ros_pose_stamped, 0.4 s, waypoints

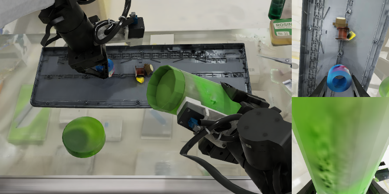R 280 -86 90, 86 38 -33, 49 -50 71, 72. L 406 128 49, 5 -25 -97, -98 -18 -1, 37. Camera -110 -21 694, 56 7 -82, 3 -100 -7
right_pose: {position: {x: 0.2803, y: -0.0864, z: 0.0899}, orientation: {x: 0.659, y: 0.481, z: 0.564, w: 0.126}}
right_gripper: {position: 0.0721}
left_pose: {position: {x: 0.4059, y: 0.1280, z: 0.0488}, orientation: {x: 0.760, y: -0.637, z: 0.100, w: 0.079}}
left_gripper: {position: 0.0368}

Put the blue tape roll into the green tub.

right_pose: {position: {x: 0.2804, y: -0.0866, z: 0.0901}, orientation: {x: 0.659, y: 0.481, z: 0.564, w: 0.127}}
right_gripper: {position: 0.0613}
left_pose: {position: {x: 0.3255, y: 0.0839, z: 0.1766}, orientation: {x: 0.764, y: -0.631, z: 0.105, w: 0.078}}
left_gripper: {position: 0.0320}
